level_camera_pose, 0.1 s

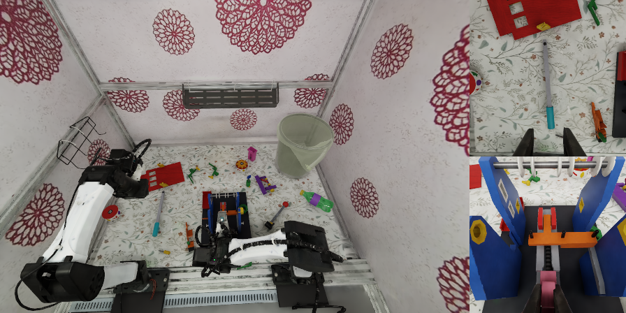R -42 773 280, -4 57 82, 100 0 5, 12. L -363 651 370, 0 95 32, 100 -1 4, 26. Camera 884, 0 76 65, 100 0 0
R489693320496557582600500505012 L409663343500595532600499504026

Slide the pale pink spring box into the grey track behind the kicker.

R490694319496557582600500505000
